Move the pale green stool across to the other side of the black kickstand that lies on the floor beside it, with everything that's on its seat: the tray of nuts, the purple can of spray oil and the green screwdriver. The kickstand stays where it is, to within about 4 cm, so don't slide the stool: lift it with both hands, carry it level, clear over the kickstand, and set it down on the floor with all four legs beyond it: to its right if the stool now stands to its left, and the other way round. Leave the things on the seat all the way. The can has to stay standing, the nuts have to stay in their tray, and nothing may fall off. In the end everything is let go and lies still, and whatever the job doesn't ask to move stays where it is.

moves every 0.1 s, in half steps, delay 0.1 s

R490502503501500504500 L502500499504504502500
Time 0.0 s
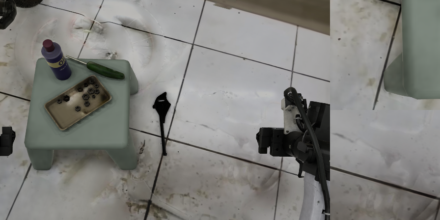C567 R590693315499587549600500501092 L408691308504588547600494503092

R482506506502500509500 L504500499508510504500
R462512513503502518500 L509498496519520509500
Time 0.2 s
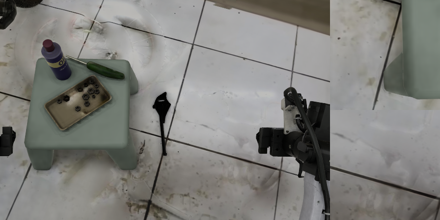C567 R590694315499587549600500501092 L408692308504588547600494503092

R443516520507504527500 L517490490528530514500
R430516519508504534500 L523488481533538515500
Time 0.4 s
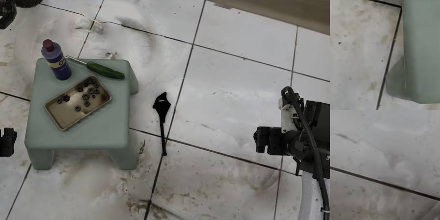C567 R587696317497587549600503502092 L409693309504586550600496499092

R426514515508506538500 L529490479533542515500
R425508513510508540500 L532498479533542515500
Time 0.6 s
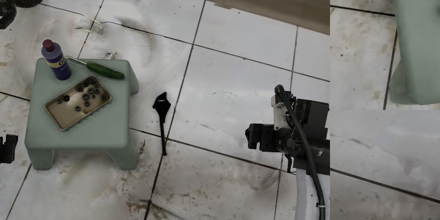C567 R583699320491586550600510501092 L410692307504582558600501491092

R425506513508508541500 L533502478533542515500
R425508513505508541500 L535504477535542514500
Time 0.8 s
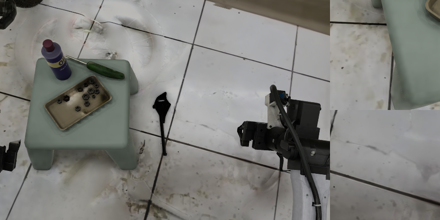C567 R578701322485584552598518500092 L412692306507576564598506482092

R425508513505508541500 L538504477535542514500
R427510512504506542500 L542506479535544514500
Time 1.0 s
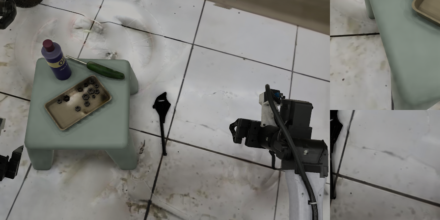C567 R573703324478582553597526499092 L414693304510570570596512474092

R428508511504506542500 L543508478535544514500
R428510511502506543500 L545510480536542515500
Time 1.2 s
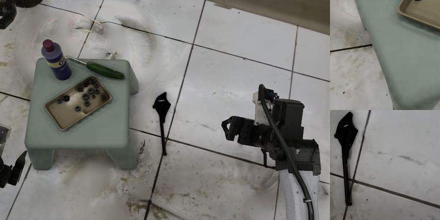C567 R568706326472579555594534498092 L417695302514564575593518467092

R426510510501506542500 L547510480538542514500
R427510509501506542500 L547512483538542514500
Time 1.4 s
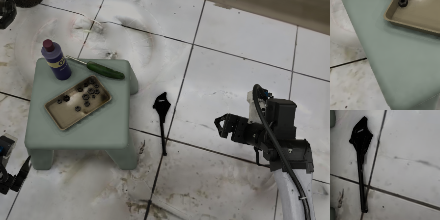C567 R563708328466576556590543497092 L420695300518556581588526461092

R427510509499506543500 L547516483536542515500
R430510507498506541500 L548514484537542517500
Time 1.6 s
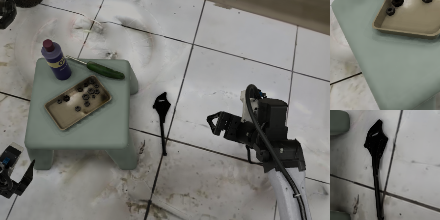C567 R557711331460572557586550497092 L422698299523549584584533457092

R429510505496504542500 L548512484537542517500
R430510507496504542500 L547514483537542517500
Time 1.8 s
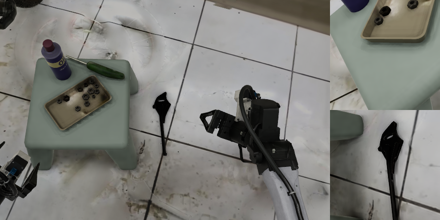C567 R552713332455567559581558496092 L425699298529542586578541453092

R430512507495502541500 L547516483537542517500
R429516508492502540500 L548516484537542520500
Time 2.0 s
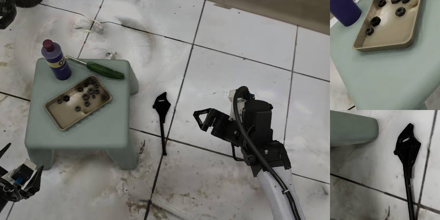C567 R547714334449561560576565497092 L428702297535536587572549451092

R429520508491502539500 L548516484537542520500
R432528508488502538500 L544518485537542520500
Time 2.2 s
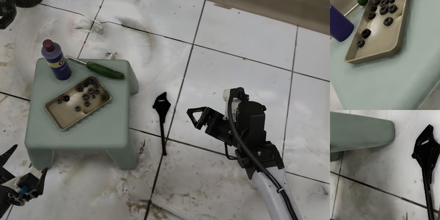C567 R543715336445557562571571498092 L430703297539531587567555450092

R433530507487502539500 L543520484537540520500
R433528507487500539500 L544520482537540520500
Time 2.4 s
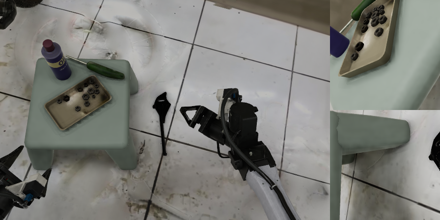C567 R536717338439549562562578499092 L433706296547524585557565450092

R433526507486500538500 L543518481538540522500
R435524506487500537500 L541520482535540521500
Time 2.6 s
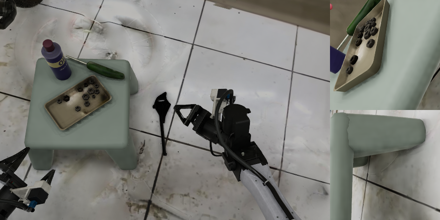C567 R531719340435543563554584499092 L436708295553518583549573452092

R435522506487500537500 L540522480534540522500
R438520506489500536500 L540524480534540522500
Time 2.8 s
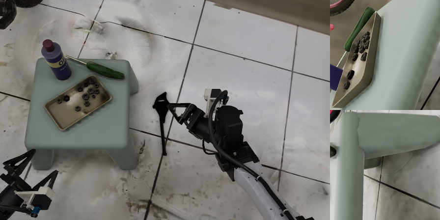C567 R527720341432538563548588499092 L438710295558515580543578455092

R440520507488502534500 L540526483533540521500
R443520507488502534500 L543528484530540520500
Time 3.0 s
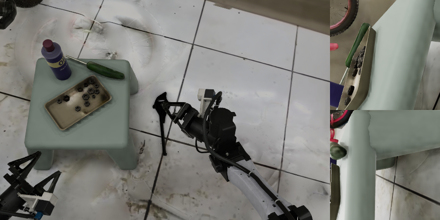C567 R520721342428529563538593500092 L441711294565510575531587462092

R446518510488504534500 L543528484530540520500
R451518514489506533500 L547526486530540520500
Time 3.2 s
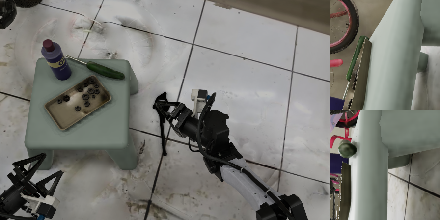C567 R514721343425522562529596501092 L443713293571507570523592468092

R455518513488508531500 L545526487529538519500
R473516510488506521500 L536520488519528513500
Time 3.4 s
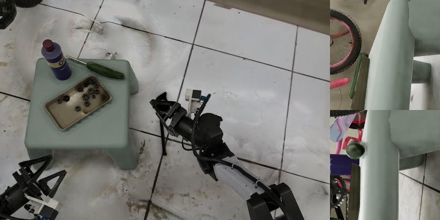C567 R510722344423515562520598502092 L446715293577505564515596475092

R479516508489506518500 L533518491516524511500
R482506509493506518500 L532512496517522510500
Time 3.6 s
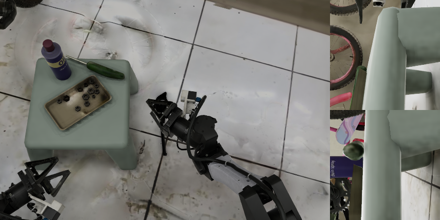C567 R507723345423512563515599500092 L449717292580504559510597479092

R479508508495506516500 L530514500514522509500
R480510507495506514500 L527516500510518507500
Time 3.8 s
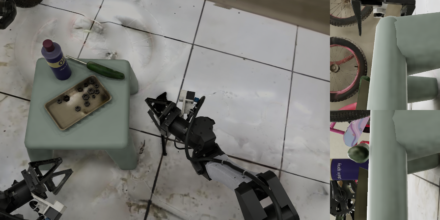C567 R505723345423508563510600500092 L451717293583504556506599484092

R488508507496504511500 L520508497510514507500
R492506506496504508500 L518506497511512504500
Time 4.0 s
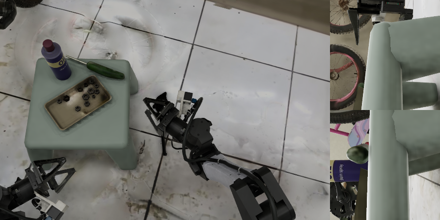C567 R504724345423506564507600499092 L452718293585504553505599485092

R492502506497504510500 L519504499511512504500
R489502506499504508500 L521510502506512505500
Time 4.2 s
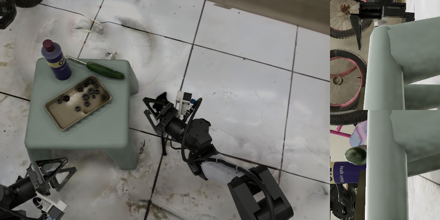C567 R503724346424504565505600499092 L453719293586503551502599490092

R488504504498502507500 L520508500506510505500
R492502503496502505500 L513498501510508503500
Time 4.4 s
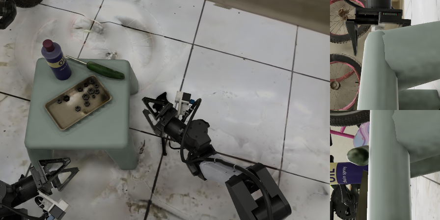C567 R503724346424503565503600499092 L455720293587504549502599489092

R495498504 L507492502508504501500
R496494505 L506496501
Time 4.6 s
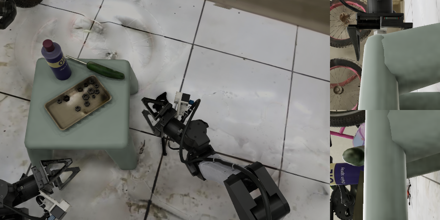C567 R502725346424503565502600497092 L455720294588504548500600492092

R495496504 L504496499
R495496504 L504496499
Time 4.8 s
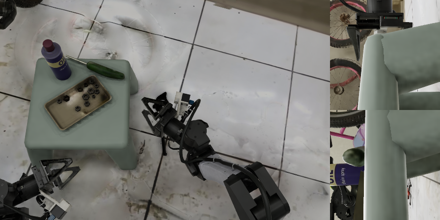C567 R502725346424503565502600497092 L455720294588503547500600492092

R495496504 L504496499
R495496504 L504496499
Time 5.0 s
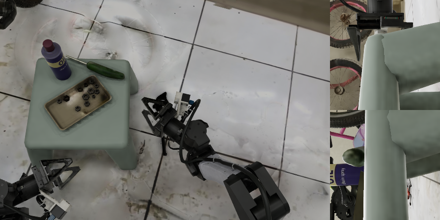C567 R502725346424503565502600497092 L455720294588503547500600492092

R495496504 L504496499
R497494502 L504496499
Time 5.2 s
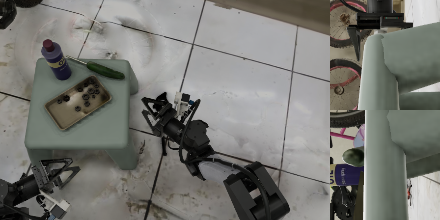C567 R502725346424503565502600497092 L455720294588503547500600492092

R498492504 L503496498
R500492503 L503496498
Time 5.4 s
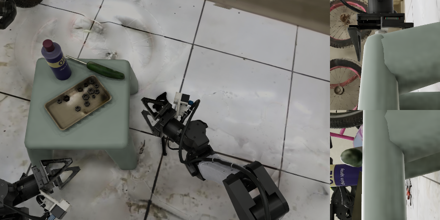C567 R502726346424503565502600496092 L455720294588503547500600492092

R500492503 L504496499
R500492503 L504496499
R486494505 L506492511500494500500
R476494508 L507490522500488500500
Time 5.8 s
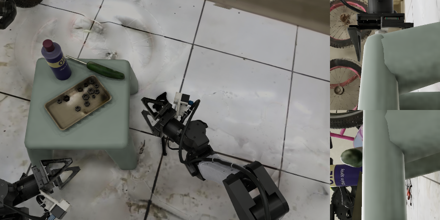C567 R502726346424503565501600496092 L456721294588504547500600492092

R460494510 L508488541500476500500
R452488516 L506480558504466502500
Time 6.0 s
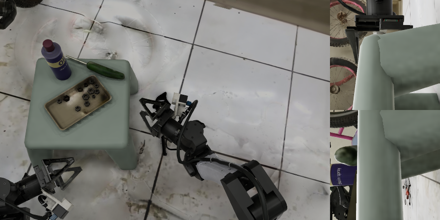C567 R501727346424504565502600496092 L456721294588504548501599490092

R449486518 L502478570507458502500
R447488519 L497474580510454503500
